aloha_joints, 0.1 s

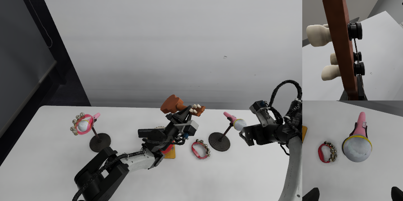R joints -31 79 93 -77 -20 -40, 287 -352 296, 54 8 -84, 23 -97 6, 93. L joints -45 103 54 77 1 43, 351 -104 353, 62 -63 47, -30 -74 -61, 10. Camera -50 38 840, 67 2 -74, 3 -100 0
[-0.781, 1.793, 0.936, 1.342, 0.010, 0.747, 0.11, -0.534, 1.377, 1.618, -1.338, -0.346, -0.698, 0.99]

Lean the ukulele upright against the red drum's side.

[-0.813, 1.839, 0.995, 1.316, -0.102, 0.638, 0.00, -0.652, 1.339, 1.458, -1.321, -0.476, -0.956, 1.00]
